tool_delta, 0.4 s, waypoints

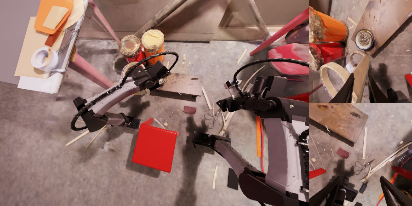R 344 532 110, -3 95 31, 95 -8 32, 87. L -69 552 261, 0 89 46, 39 42 -82, 30. Camera 730, -10 98 19, 99 11 0

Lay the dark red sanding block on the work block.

R493471540505494472499 L478478466496502471559
